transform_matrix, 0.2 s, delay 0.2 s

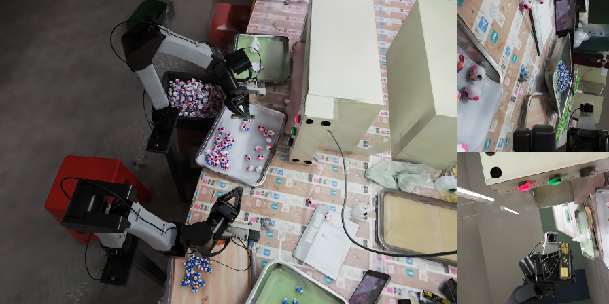R 326 -67 191, 40 92 0, -16 7 -98, 44. L 313 229 156, 58 -72 -38, 25 -29 92, 22. Camera 355 -402 974, -8 51 -86, 99 16 0
right matrix: 0.901 -0.161 0.403 0.326 -0.396 0.070 0.915 -0.067 -0.175 -0.984 -0.001 0.191; gripper: 0.044
left matrix: 0.780 0.245 0.576 0.313 0.626 -0.292 -0.723 0.229 -0.009 0.924 -0.381 0.156; gripper: 0.022

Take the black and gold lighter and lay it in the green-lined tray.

right matrix: 0.894 -0.177 0.413 0.326 -0.407 0.070 0.911 -0.069 -0.191 -0.982 -0.009 0.186
left matrix: 0.727 0.189 0.660 0.313 0.660 -0.458 -0.595 0.307 0.190 0.869 -0.458 0.162; gripper: 0.016
